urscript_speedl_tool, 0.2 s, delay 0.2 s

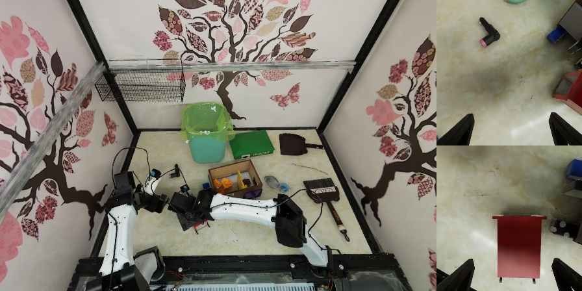R -106 795 303, -20 93 31, 86 2 51, 88. L -261 756 365, 24 82 52, 91 0 -42, 85. Camera 889, -1 76 64, 100 1 0

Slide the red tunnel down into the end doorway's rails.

speedl(in_tool([-0.011, -0.005, 0.043, 0.00, 0.00, 0.00]), a=5) # right
rq_move(13) # right
speedl(in_tool([0.000, 0.000, 0.000, 0.00, 0.00, 0.00]), a=5) # left
rq_move(19) # left
